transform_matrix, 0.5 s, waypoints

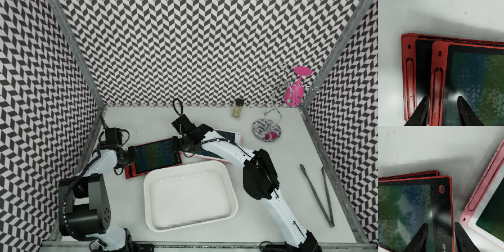R 418 136 68, 33 41 -85, 25 -91 -34, 33. L 360 328 63, 43 -12 -89, 31 -91 27, 34. Camera -120 75 882, 63 0 -77, 1 -100 0
right matrix: 0.910 0.251 0.329 0.418 0.101 -0.905 0.413 0.136 0.402 -0.343 -0.849 0.068; gripper: 0.033
left matrix: 0.847 0.309 0.432 0.360 0.393 -0.912 -0.117 0.328 0.358 0.269 -0.894 0.063; gripper: 0.034

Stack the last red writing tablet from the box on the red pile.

right matrix: 0.887 0.307 0.345 0.403 0.103 -0.860 0.500 0.193 0.450 -0.408 -0.794 0.045
left matrix: 0.828 0.208 0.520 0.368 0.341 -0.924 -0.172 0.337 0.445 0.320 -0.836 0.048; gripper: 0.033
